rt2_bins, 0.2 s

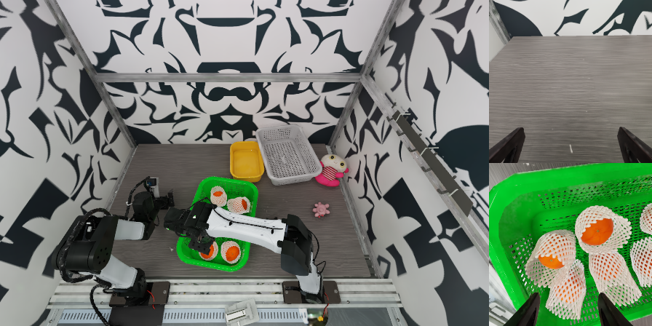R 144 64 152, 20 5 -98, 92 -34 17, 56. L 386 305 74, 92 4 -40, 3 -100 -2, 92. Camera -121 -62 892, 64 -1 -77, -1 -100 0

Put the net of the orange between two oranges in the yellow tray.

0 129 129 122 129 128 126 122 128 128 128 128 128 128 0
